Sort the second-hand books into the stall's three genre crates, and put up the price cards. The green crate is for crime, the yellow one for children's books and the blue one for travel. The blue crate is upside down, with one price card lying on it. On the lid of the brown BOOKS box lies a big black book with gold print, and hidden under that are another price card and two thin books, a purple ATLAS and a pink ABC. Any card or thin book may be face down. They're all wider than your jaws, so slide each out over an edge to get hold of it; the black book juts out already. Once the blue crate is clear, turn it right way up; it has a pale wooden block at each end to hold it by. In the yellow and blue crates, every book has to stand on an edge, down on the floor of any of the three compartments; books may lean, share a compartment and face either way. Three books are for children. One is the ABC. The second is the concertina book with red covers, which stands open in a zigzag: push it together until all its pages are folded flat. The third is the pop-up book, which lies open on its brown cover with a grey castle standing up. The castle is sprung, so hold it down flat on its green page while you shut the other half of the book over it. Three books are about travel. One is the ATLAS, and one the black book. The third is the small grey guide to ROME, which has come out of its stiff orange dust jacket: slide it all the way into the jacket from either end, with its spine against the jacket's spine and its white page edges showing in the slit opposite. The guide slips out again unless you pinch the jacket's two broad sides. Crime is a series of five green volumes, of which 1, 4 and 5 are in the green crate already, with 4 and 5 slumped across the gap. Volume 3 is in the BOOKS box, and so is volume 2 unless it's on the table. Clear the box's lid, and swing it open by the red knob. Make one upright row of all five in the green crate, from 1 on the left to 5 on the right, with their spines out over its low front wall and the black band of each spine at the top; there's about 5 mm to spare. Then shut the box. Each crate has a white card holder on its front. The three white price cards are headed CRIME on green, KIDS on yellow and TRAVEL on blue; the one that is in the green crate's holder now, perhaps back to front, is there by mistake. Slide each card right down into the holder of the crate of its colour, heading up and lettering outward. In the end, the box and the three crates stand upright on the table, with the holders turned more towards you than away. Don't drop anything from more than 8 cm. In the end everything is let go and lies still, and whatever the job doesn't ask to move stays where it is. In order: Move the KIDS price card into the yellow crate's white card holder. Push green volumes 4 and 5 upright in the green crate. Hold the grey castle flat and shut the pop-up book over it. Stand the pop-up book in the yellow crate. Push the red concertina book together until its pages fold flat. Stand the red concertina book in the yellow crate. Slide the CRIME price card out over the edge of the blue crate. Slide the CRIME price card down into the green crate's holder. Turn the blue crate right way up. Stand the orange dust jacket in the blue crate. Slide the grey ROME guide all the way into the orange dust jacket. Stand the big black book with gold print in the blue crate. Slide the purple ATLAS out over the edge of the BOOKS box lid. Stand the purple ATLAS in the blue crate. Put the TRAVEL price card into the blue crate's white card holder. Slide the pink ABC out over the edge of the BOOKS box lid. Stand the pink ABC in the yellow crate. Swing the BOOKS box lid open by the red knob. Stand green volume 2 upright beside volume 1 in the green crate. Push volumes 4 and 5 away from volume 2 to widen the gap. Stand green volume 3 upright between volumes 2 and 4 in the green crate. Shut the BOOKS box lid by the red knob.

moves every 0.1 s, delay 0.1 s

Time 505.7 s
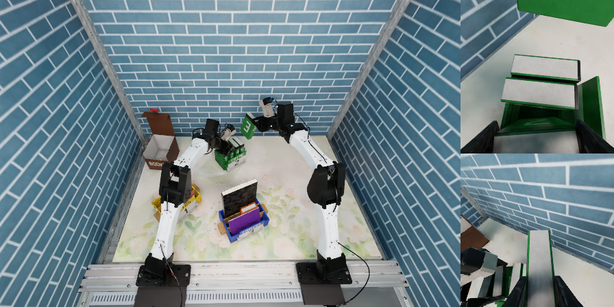C550 R530657437439540568579523557026 L500694426552571548568500427077

L500492499
L500491500
L499490500
L499491500501501499500
L499492500501502499500
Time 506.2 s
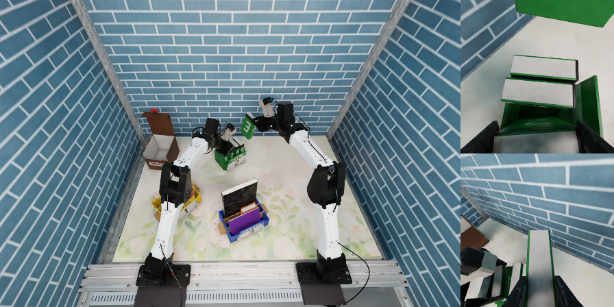C550 R530657437439540568579523557026 L500693426552572547567500426077

L500492500501503499500
L500493500500504499500
L500493500500504499500
L499494500500504498500
L499494499501504498500
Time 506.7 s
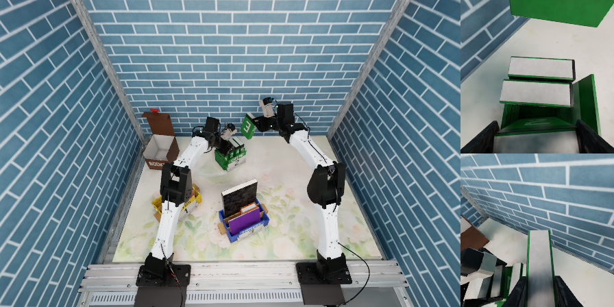C550 R530657437439540568579523557026 L500693425553572545564501424077

L499494500501504498500
L500494500501504498500
L500494500501504498500
L500495500501504498500
L499494500501504498500
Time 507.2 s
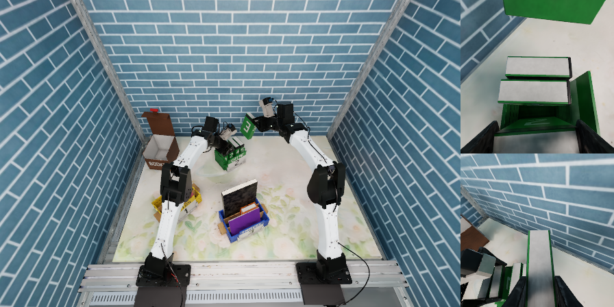C550 R530657437439540568579523557026 L500693425554572543561501421077

L500494500501504498500
L500494500501504498500
L500494500501504498500
L500494501501504498500
L499494501501504498500
